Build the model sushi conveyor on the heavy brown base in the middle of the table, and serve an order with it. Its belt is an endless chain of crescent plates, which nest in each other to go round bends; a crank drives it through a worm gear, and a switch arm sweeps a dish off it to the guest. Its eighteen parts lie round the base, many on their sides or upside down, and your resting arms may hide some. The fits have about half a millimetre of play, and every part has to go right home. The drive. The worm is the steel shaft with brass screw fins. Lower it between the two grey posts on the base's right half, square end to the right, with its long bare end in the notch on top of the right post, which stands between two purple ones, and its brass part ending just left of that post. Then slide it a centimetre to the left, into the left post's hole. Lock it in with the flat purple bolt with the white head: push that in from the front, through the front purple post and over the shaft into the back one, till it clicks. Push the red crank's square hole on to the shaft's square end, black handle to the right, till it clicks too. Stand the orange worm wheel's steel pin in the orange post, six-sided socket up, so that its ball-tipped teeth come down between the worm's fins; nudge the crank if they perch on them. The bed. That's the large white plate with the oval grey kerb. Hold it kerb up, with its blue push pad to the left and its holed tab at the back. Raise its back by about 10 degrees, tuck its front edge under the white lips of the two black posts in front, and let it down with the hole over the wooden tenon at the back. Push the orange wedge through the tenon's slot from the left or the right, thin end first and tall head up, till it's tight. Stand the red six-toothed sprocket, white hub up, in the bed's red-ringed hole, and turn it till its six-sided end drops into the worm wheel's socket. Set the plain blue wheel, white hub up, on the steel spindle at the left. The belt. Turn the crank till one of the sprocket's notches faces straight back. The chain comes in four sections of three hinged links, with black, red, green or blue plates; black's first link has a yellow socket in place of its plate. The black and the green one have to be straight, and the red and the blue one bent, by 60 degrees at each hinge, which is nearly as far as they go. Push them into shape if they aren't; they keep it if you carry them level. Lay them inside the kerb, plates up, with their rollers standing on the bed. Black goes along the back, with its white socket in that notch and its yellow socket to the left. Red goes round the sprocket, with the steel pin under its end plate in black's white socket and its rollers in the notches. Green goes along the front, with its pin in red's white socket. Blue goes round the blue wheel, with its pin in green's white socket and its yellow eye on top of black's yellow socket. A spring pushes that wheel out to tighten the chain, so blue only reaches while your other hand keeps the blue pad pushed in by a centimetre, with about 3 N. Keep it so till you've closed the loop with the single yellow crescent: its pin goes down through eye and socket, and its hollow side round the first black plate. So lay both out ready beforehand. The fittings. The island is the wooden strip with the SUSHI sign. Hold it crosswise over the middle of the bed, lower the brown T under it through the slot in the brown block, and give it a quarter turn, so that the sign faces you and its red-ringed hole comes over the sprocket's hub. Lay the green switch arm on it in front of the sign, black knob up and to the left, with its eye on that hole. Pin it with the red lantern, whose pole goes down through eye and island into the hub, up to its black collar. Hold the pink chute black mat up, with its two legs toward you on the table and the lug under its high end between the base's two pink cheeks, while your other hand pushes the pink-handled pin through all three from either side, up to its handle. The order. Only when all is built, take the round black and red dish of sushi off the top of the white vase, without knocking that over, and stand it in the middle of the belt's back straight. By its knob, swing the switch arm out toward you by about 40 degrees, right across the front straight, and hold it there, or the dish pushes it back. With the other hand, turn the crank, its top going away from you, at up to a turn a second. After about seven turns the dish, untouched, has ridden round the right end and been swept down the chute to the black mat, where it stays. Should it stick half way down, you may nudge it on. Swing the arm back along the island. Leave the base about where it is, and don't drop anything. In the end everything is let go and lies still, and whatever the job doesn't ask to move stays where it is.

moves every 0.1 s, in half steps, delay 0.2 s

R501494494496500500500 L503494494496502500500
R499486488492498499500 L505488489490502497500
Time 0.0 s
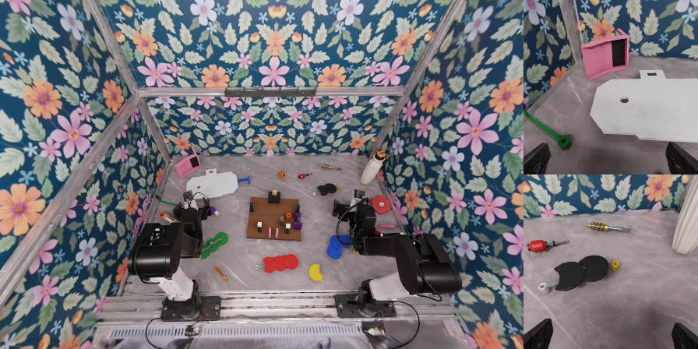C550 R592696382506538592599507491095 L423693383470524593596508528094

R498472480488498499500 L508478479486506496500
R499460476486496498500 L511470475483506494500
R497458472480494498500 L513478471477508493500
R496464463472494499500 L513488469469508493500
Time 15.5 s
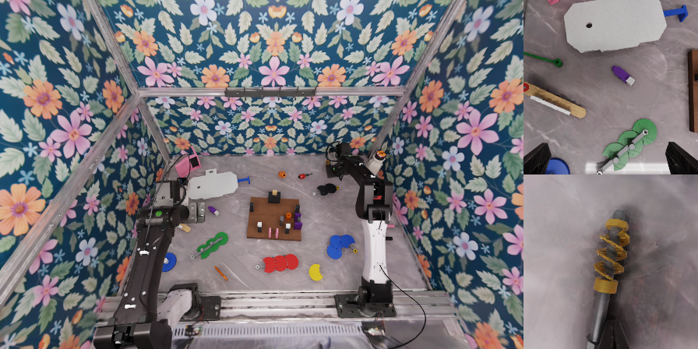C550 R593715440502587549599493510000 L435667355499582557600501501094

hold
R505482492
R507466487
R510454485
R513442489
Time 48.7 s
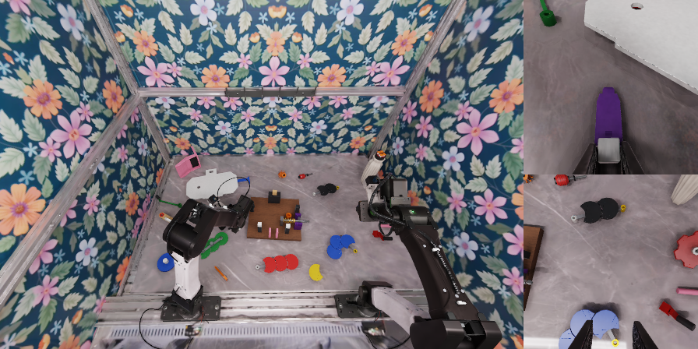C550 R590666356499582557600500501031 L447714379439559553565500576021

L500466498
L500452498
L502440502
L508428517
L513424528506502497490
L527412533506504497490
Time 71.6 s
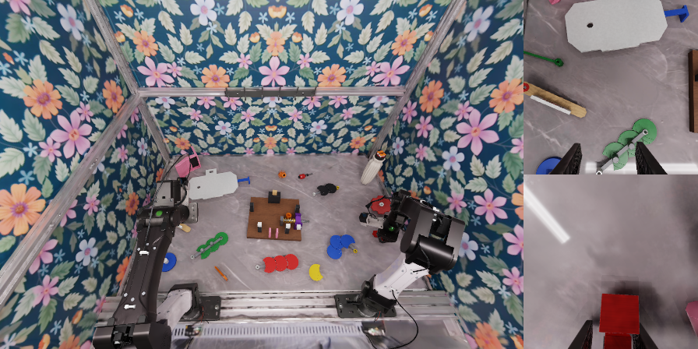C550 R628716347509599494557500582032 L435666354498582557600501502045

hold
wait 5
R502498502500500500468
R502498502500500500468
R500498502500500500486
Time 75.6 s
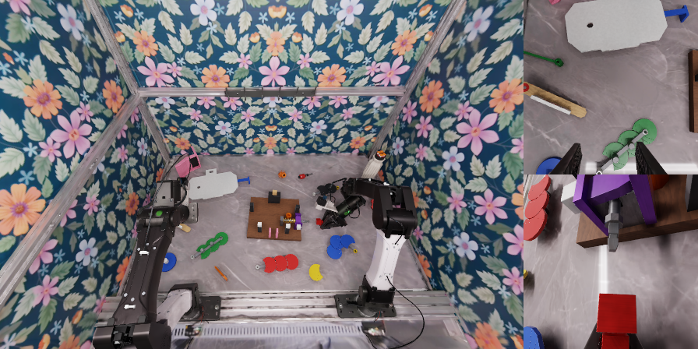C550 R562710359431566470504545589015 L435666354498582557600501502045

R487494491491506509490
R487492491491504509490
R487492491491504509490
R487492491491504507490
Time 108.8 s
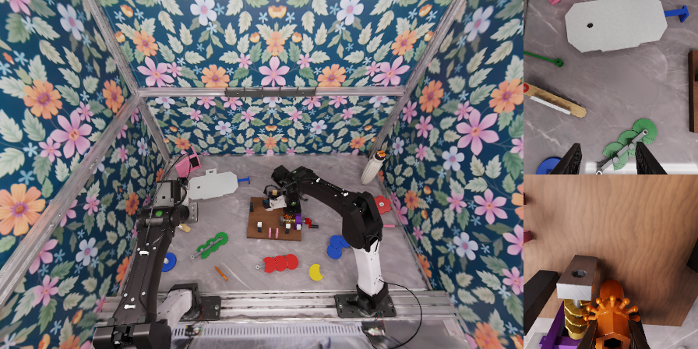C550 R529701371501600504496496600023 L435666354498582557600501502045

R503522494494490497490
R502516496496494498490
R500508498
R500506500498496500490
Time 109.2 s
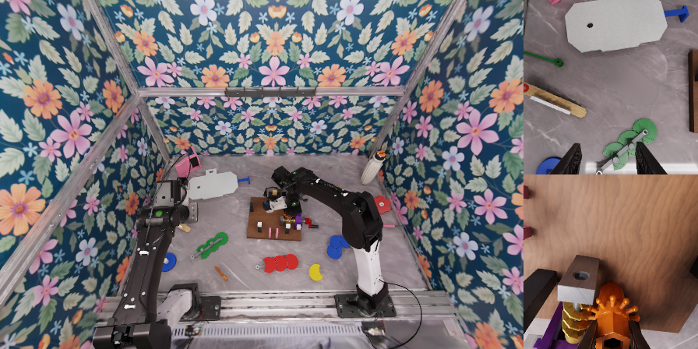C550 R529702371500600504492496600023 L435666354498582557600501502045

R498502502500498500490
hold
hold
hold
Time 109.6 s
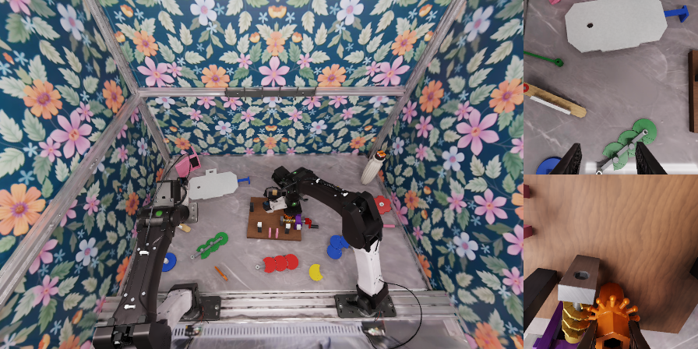C550 R529702371500600504491496600023 L435666354498582557600501502045

hold
R500502500
R498500500
R498500500500500500514
R500500502500500500511
R500500502500500500508
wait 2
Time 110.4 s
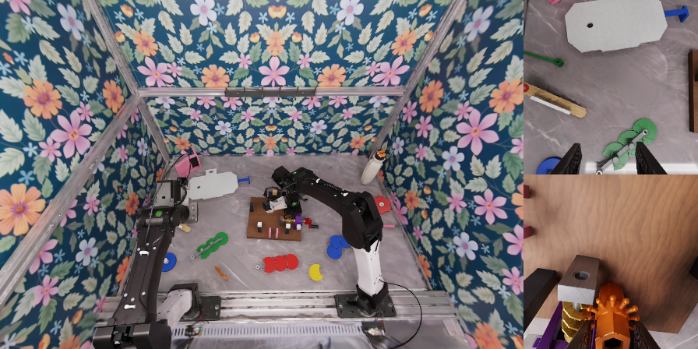C550 R529702371500600504491496600034 L435666354498582557600501502045

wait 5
R500488500 L503514512503510512500
R500476500 L507528525505518525500
R502466498 L511552545511534547500
R505460492 L515564564515544564500
R507452489 L511568580520550577481
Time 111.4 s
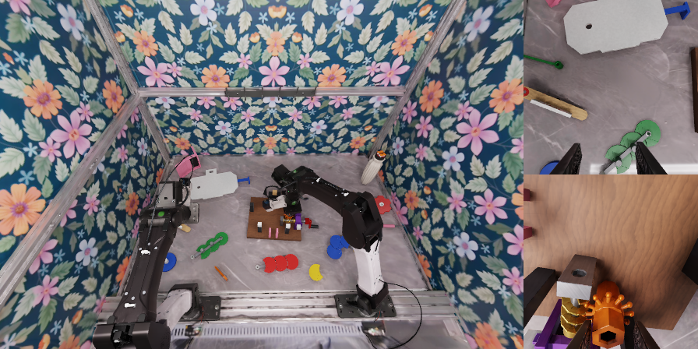C550 R528699372499600506491494599034 L436670356496581558599509494045

R507444487 L508560591525552581481
R507446489 L504548595529552582490
R509452487 L506538595532552578500
R521466492498514502500 L508530591532550574500
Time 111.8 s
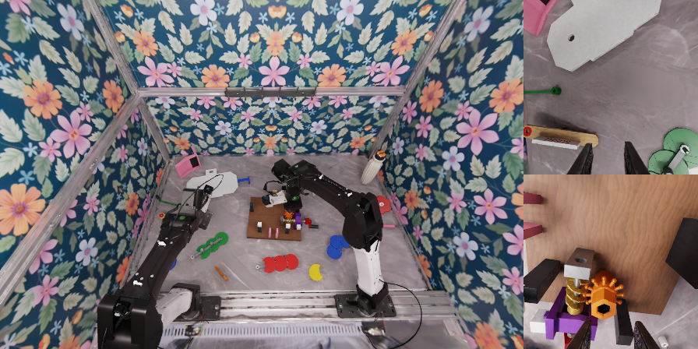C550 R528691373498600506491493599034 L439686365486576563585542468026

R530476499502528504500 L513526588533548570500
R548476505507548513500 L513520582531546566500
R563470513514566520500 L516518578532544562500
R585460515521584528500 L518514576530542560500
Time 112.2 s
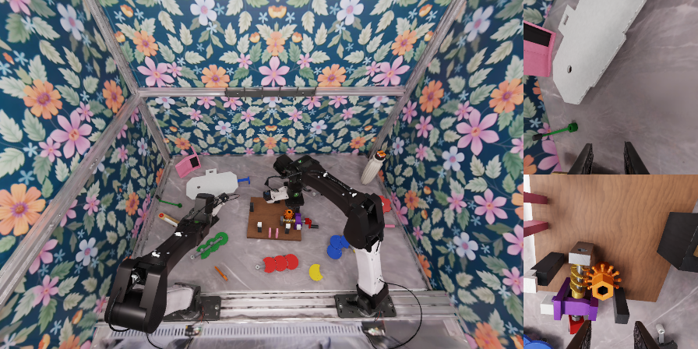C550 R531687373498600507500493600034 L440697375480566573555569453026

R595452518528596535500 L520512573530542558500
R610450510532604540500 L519508568529536549500
R616450505534608542500 L517506564527532543500
R618454491534604540500 L510502559523522529500
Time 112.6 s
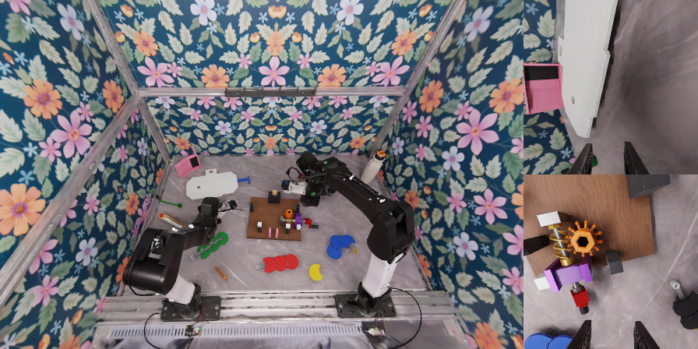C550 R550680373491598520544486589034 L442705384481555581524583449026

R617458483534602540500 L504504557518514516500
R608462471530592537500 L505496551515508508500
R602466465528586535500 L501492548516504502500
R585472463525574531500 L503488532512504499500
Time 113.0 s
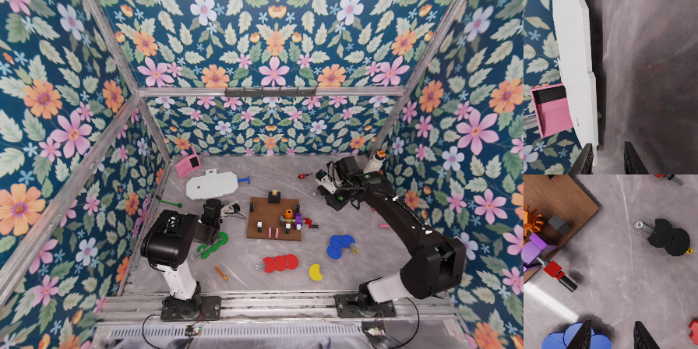C550 R572673367491591540585486551034 L443710390481549585509587451026

R573478462521564526500 L502492520508502499500
R556486466516552522500 L503494512506502499500
R546490469512544519500 L503494510506502499500
R533496475508532515500 L503496510
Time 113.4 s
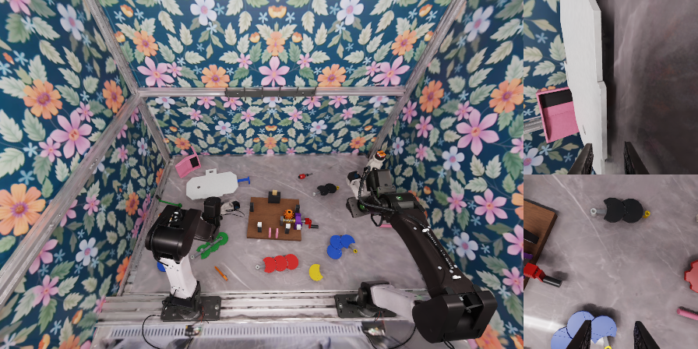C550 R586667359497585553598493517034 L443709393482547587509588454026

R524502479507526513500 L503498508
R511508489503516508500 L503500508
R504512496501510506500 L501500506
R500512502500506504500 L501500506
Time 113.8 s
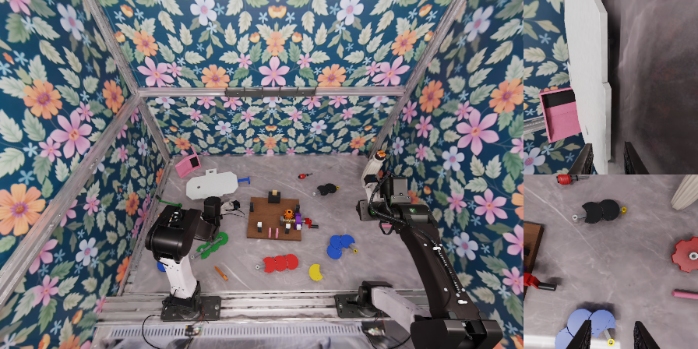C550 R591665355500582558600498503034 L443708394482546587509589455026

R500512502 L501500506
R500512504 L501502506
R502512502 L501500506
R502512502 L501500506
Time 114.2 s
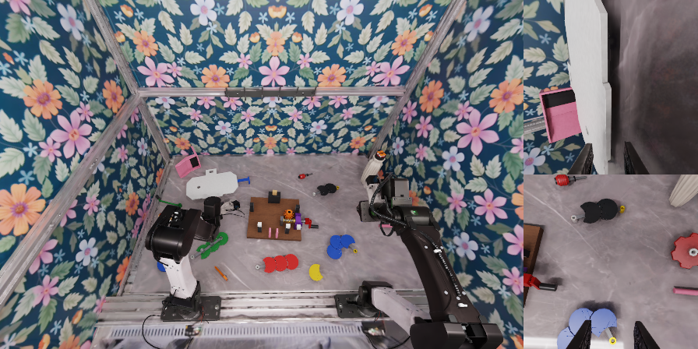C550 R591665355500582557600499502034 L443708394482545587509589455026

R502512502 L501500506
R500510504 L501500506
R500510504 L501500506
R502508504 L501500506
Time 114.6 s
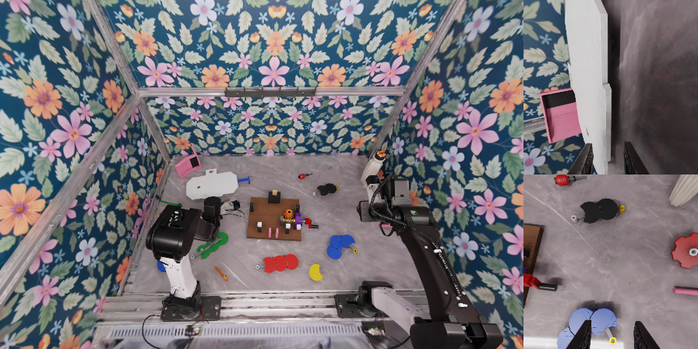C550 R591666355500582557600499502034 L443709394482545587509589455026

R502506504 L501500506
R502506504 L502498504
R501504506
R501504506
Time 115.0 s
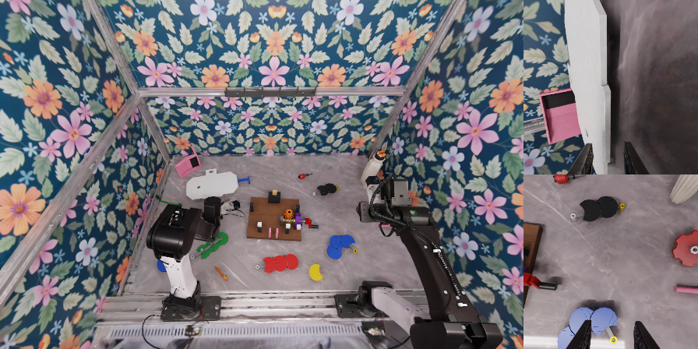C550 R591666355500582557600499502034 L443709394483545588509589456026

R501504506
R501504506
R501504506
R501504506
R499504506
R499504506 L497508510
R501504506 L494516517
R503504506 L493520523
R501504506 L494518521
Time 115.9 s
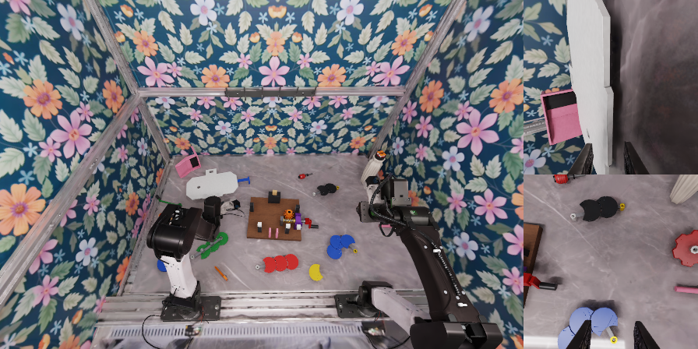C550 R591666355500582557600499502034 L443709396483544588509590456026

R499504506 L496508522
R501504506 L498502522
R503504506 L498502522
R502504504 L498506520
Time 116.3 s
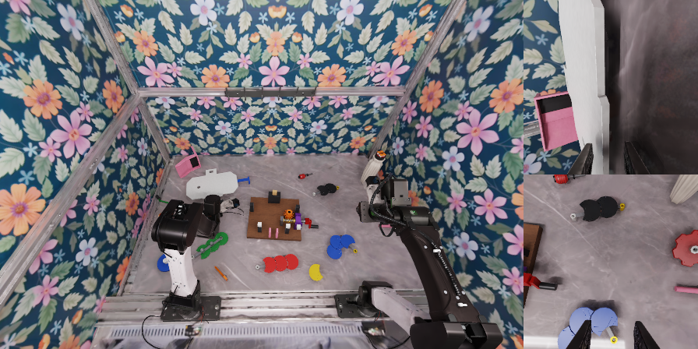C550 R591666355500582557600499502034 L442711400483544588509590457026

R499504506 L499508510
R501504506 L498510502
R501504506 L500512496
R501504506 L499512494
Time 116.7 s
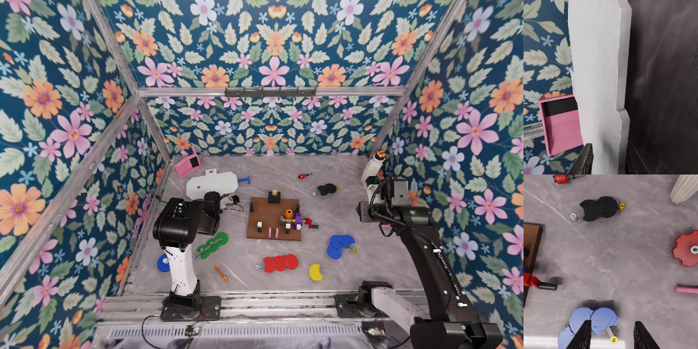C550 R591666355500582557600499502034 L441710403483543589509590458026

R501504506 L499512494
R501504506 L498512496
R501504506 L498512496
R501504506 L499512494
R501504506 L499512494
R501504506 L501512494
R501504506 L499512494
R501504506 L499512494
R499504506 L499512494
R499504506 L499512494
R501504506 L499512494
R503502506 L500512496
R501502506 L501512494
R501502506 L500512496
R501502506 L500508496
R501502506 L500508496
R501500506 L500508496
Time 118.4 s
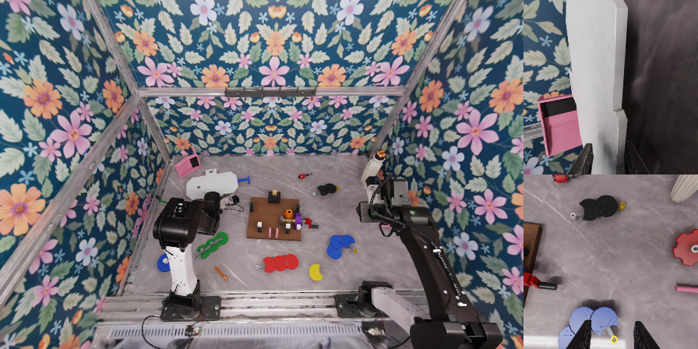C550 R591666355500583556600500501034 L441711402483544588509590457026

R501500506 L500508496
R501502506 L500508496
R501500506 L500506496
R501500506 L500508496
R501500506 L500508496
R499500506 L500508496
R501500506 L500506496
R501500506 L500506496
R501500506 L500506496
R501500506 L500506496
R501500506 L500506496
R501500506 L500506496
R501500506 L500506496
R501500506 L500506496
R501500506 L500506496
R501500506 L500504498
R499500506 L500504498
R499500506
R501500506
R502500504
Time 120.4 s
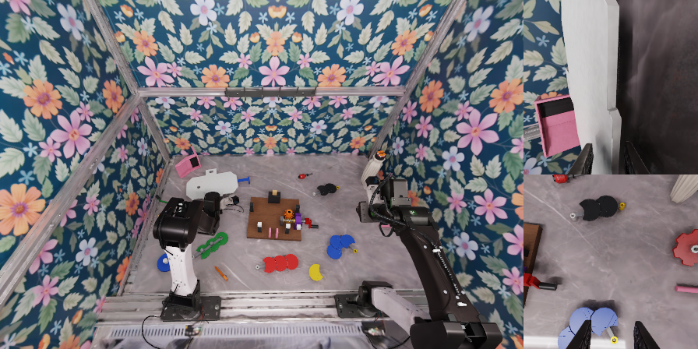C550 R591666355500582557600500501034 L441712402483544588509590456026

R502500504
hold
R502502504
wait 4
L500500498500500500483
L500502498500500500483
L500500498502500500491
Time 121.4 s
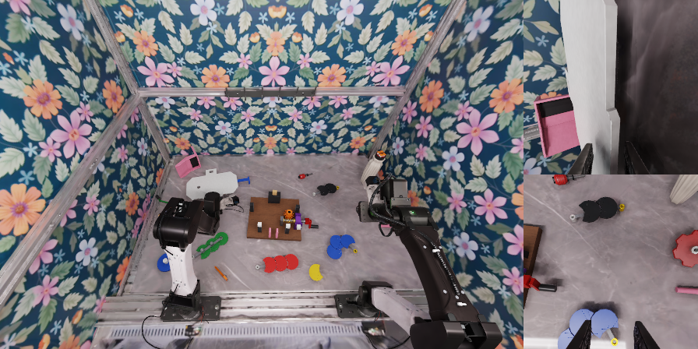C550 R591666356500582557600500501034 L441712402483545588509590456018

L500498498
L500494500506500501495
L500490502510500501495
L500486504514500504490
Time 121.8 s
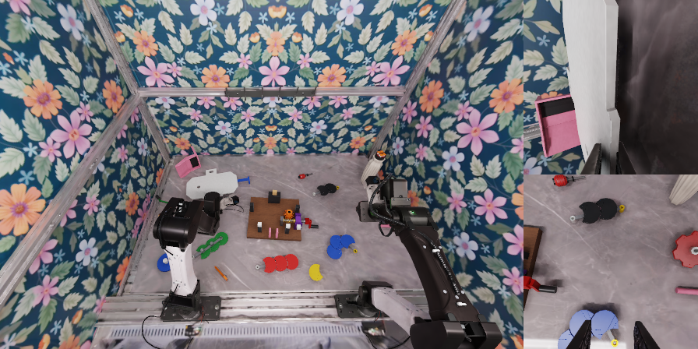C550 R591666356500582558600500501034 L441711402483544588509590457012

L497482506514500504490
L497476508516500504490
L497476508516500504490
L497476508514500504491
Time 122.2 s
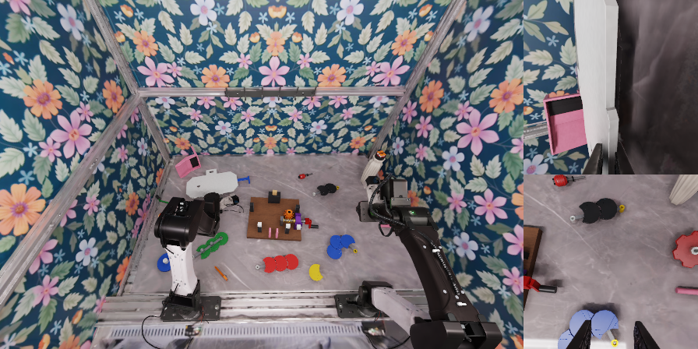C550 R591666356500582558600500501034 L441709403483538591508592463010

L497474508512500501491
L497470508510500501492
L495470508508498501492
L495470508
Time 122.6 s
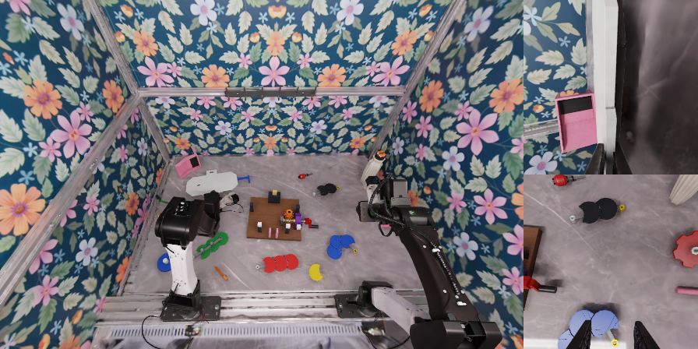C550 R591666356500582557600500501034 L441707404482534593506594467008

L495468508504498498493
L497468508
L497470508
L495474506
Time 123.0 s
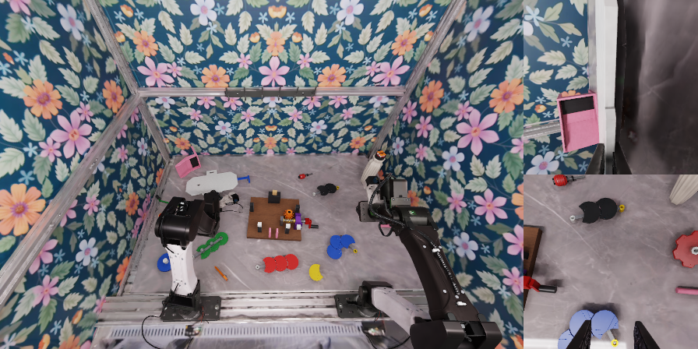C550 R591666356500582557600500501034 L441706405482533593506594467007

L495474506
L495474506
L495474506
L495474506
L495474506
L495476506
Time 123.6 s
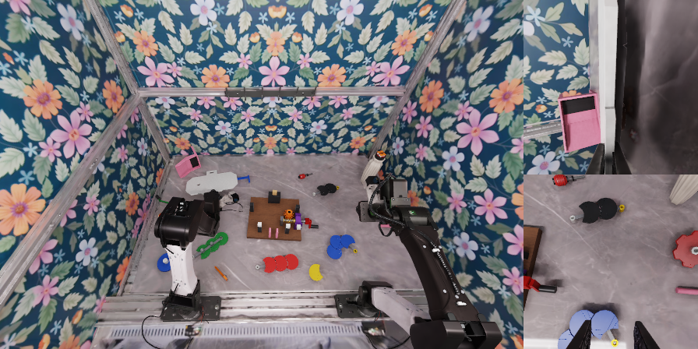C550 R591667356500582557600500501034 L441706405482534592506594467007

L497478506
L497480506
L497480506
L497480506
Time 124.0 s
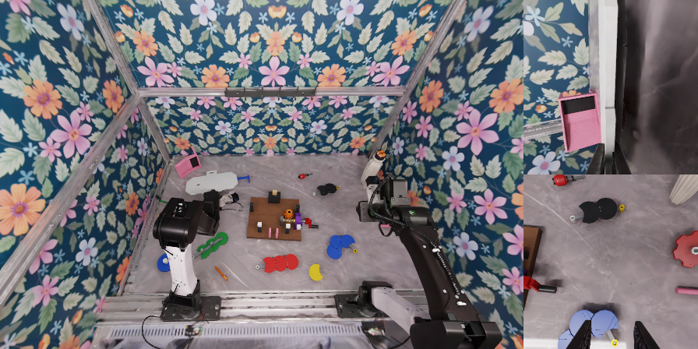C550 R591667356500582557600500501034 L441705405482534592506594466007

L497480506
L497480506
L497482506
L499482506
L499486506
L499486506
L499486506
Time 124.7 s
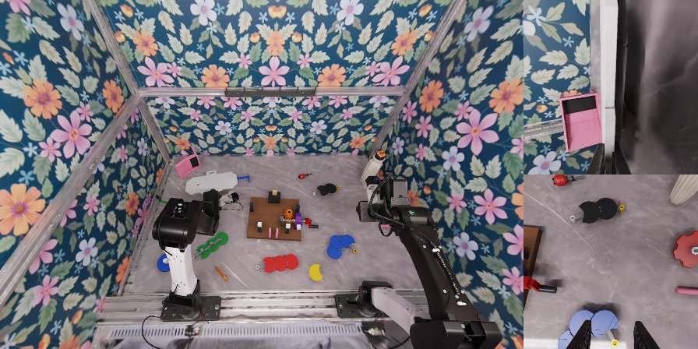C550 R591667356500582557600500501034 L441705405482534592506594466007

L499486506
L499486506
L499486506
L499488506
L500490504
L500492504
L500492502
L500492502
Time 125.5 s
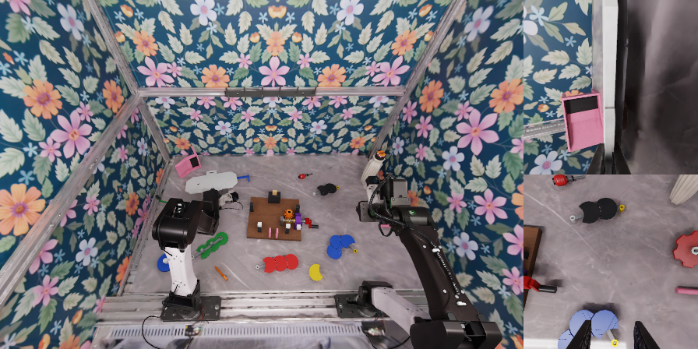C550 R591667356500582557600500501034 L441704405482533593507594467007

L502494502
L502494502
L502494502
L502494502
L502494502
L500494502
L500494502
L500494502
L500494502
L502484504498500500494
L501474506494502499494
L501466506488502499494
L500468504484502500494
L501456506484502498494
L503446506484502498494
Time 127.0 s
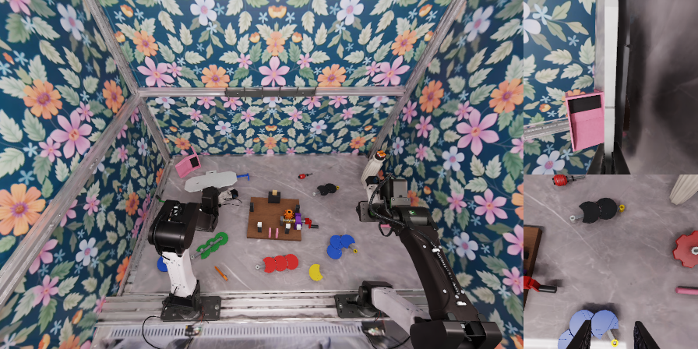C550 R591667356500582557600500501034 L440700406482538591507593463006

L506426503487502495494
L510406499491502491494
L513392493496498481494
L515384490497496474494
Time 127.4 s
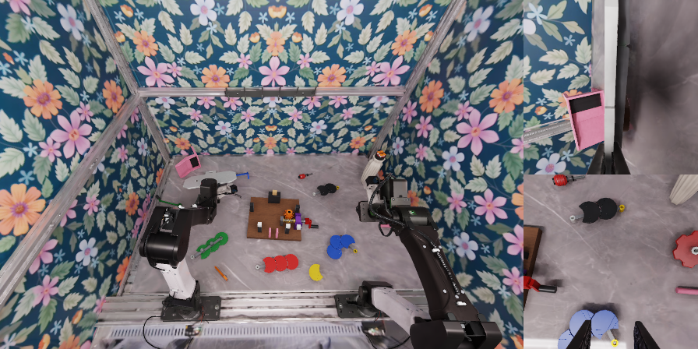C550 R591667356500582557600500501033 L441692406483547587509588454006

L520388484501488454494
L526394479503480436494
L531404473504474422494
L537410474506470412494
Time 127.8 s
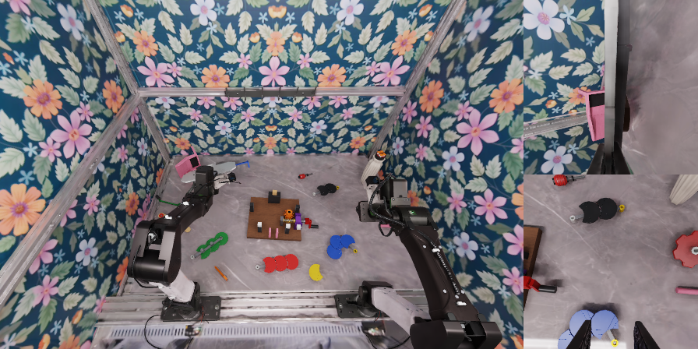C550 R591667356500582557600500501033 L442674404486549586528585456006

L541418474506468408494
L549420477506468406494
L557426478508470404494
L558428480509470402494
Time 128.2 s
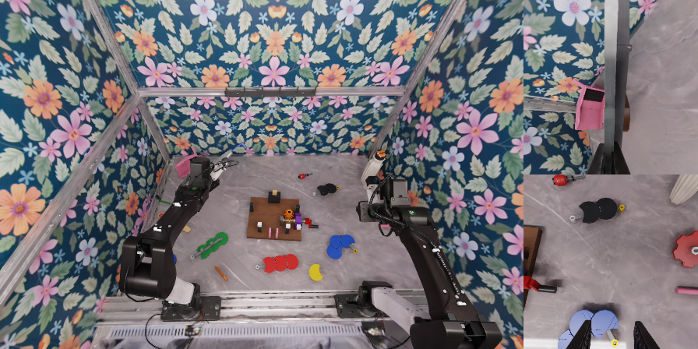C550 R591667356500582557600500501033 L445664400492554584568565465006

L560428480509470402494
L560426482509470402494
L564426483509472400494
L568428481509474400494
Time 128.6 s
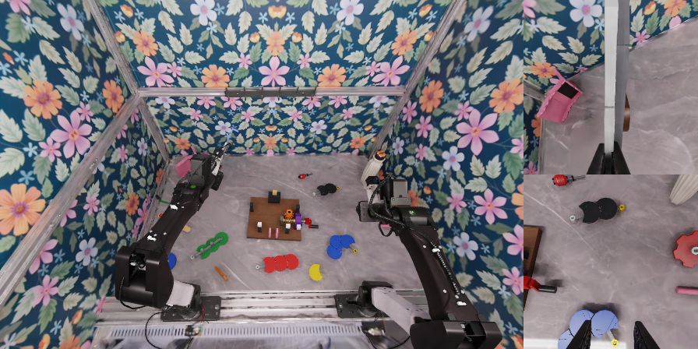C550 R591667356500582557600500501033 L452658396501555583594528480006

L572436482507476398494
L579440480507478398494
R485488506498492502500 L581448481505480398494
R468476515498486504500 L583456481505482398494
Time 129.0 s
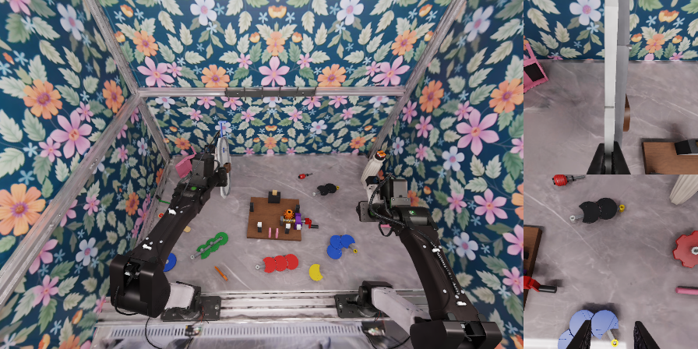C550 R591667356500582557600500501033 L461653392513553584598481497006

R440458532495474508500 L593468480503486398494
R417438545497464512500 L603472481503488398494
R391430555496454516540 L615478480502496406494
R375430557492448519540 L623480481504502410494
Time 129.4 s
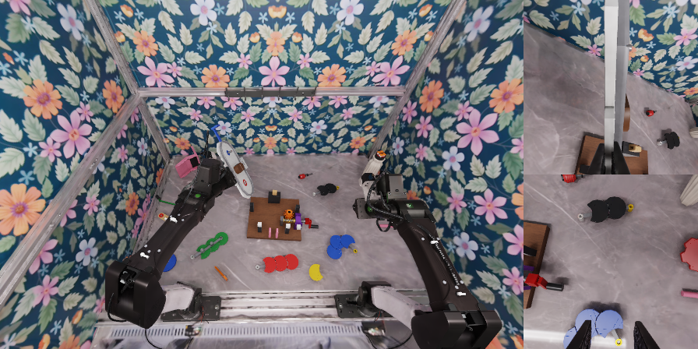C550 R584663360493584554600502510033 L473654387526549583579440510006

R363440558490440521526 L623482483505506418494
R357446557488438521506 L620484485506508422494
R358460551486436521500 L612494490509512439494
R356466547485436523500 L601506493511516453494
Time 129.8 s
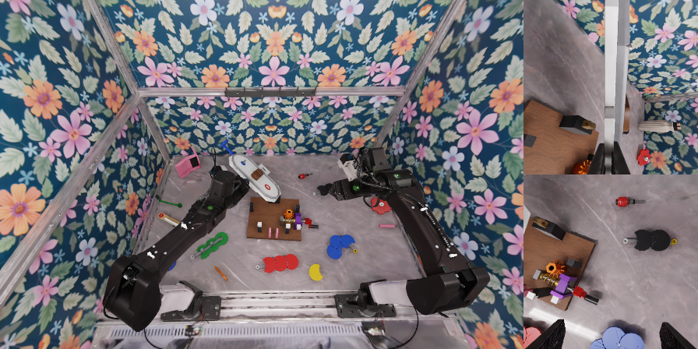C550 R565653372472585546593511536078 L490659381543541580551416516006

R369476538486440521500 L585510495514518467494
R378484533486442521500 L573506496517518476494
R395494521486448519500 L559492498520516482494
R408500512488454517500 L550482499522514484494
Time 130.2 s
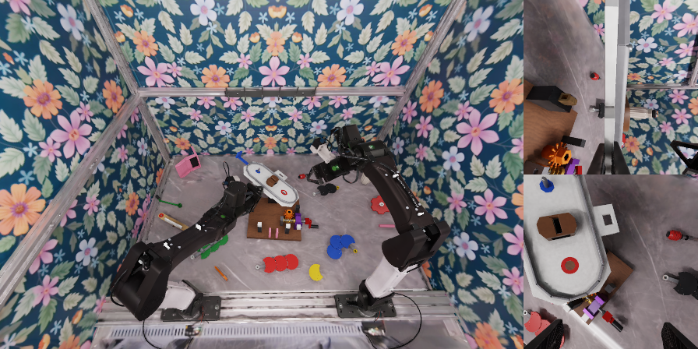C550 R544650384454583530577521560078 L501667379553537576538409518006

R426518498489466513500 L538472500521510488494
R432528493491474509500 L530468501519508490494
R443538492493484507500 L524470501517508492494
R446542498495490506500 L522474502515506494494
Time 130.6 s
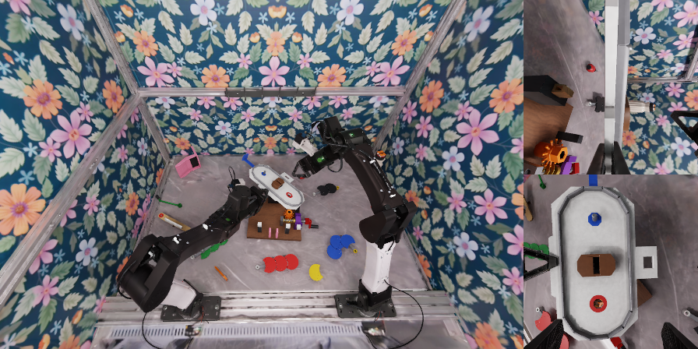C550 R533652388446582518565527571078 L505668378557534575535408515006

R455542503497494506500 L520476502515506494494
R461530508501496506500 L520476502515506496494
R471512509501498506500 L520476502515506496494
R479500508503498506500 L520476502515506496494
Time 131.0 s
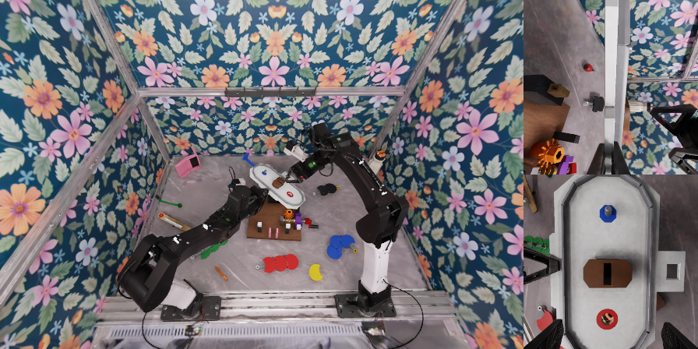C550 R527659387445583513562529573078 L505668378557533575535407514006

R483496504501498506500 L520476502515506496494
R486496502 L520476502515506496494
R486498500 L520476502515506496494
R486498498 L518478502515506496494
